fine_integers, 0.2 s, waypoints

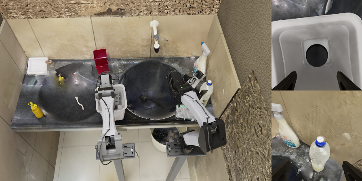R 258 -260 235, 48 -79 -38, -85 -53 3, 92. L 224 207 170, 41 0 -91, 0 -100 1, 73. Camera -437 95 1290, 54 -2 -84, -4 -100 0
25839,-26015,23514,19553,-10574,12926,9200,22400,20723,16978,30682,42,6494,7278

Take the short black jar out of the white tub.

25430,-26366,23869,19033,-10569,13036,9200,22400,20733,16984,30668,21,6467,7252
